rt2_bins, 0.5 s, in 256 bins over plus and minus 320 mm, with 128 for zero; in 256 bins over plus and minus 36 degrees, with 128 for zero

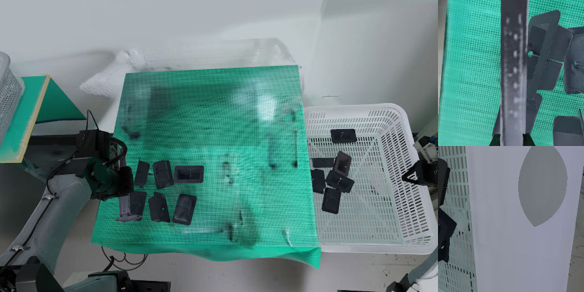R 371 -483 -102, 15 43 -89, 2 -90 -44, 17. L 263 344 92, 22 7 -97, 20 -98 -2, 18. Camera 4 4 850, 45 10 -89, 5 -99 -9

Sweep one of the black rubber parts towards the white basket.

0 128 128 128 128 128 128 255 121 155 128 128 129 134 255
